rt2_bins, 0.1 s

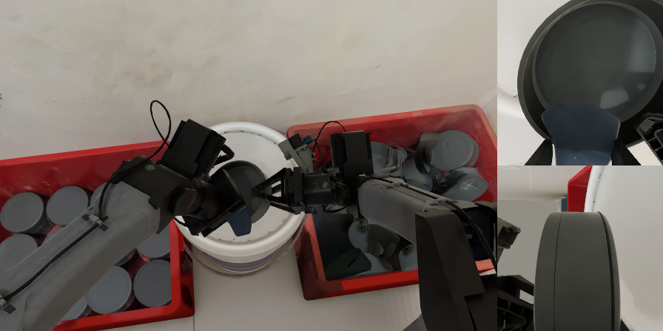R 307 -30 87, 5 95 -32, 9 -32 -94, 43. L 270 25 107, 15 -42 -90, 47 -77 43, 46. Camera 60 -4 718, 44 0 -90, -1 -100 0

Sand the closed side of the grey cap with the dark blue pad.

0 128 128 128 128 128 128 255 130 123 130 131 135 151 244
